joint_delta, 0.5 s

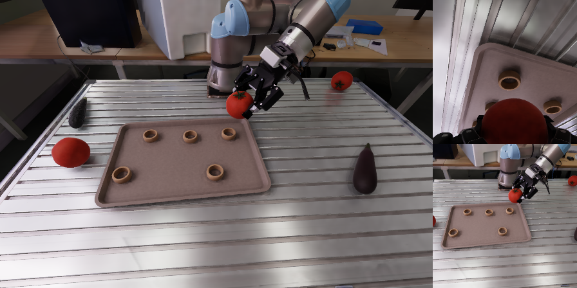R joints 100 -100 157 -159 -133 74, 281 1 79, 27 -64 -72, 92 39 0, 71. Camera 690 -90 369, -69 6 -72, 6 100 3

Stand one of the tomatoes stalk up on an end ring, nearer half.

R512683492396391616459
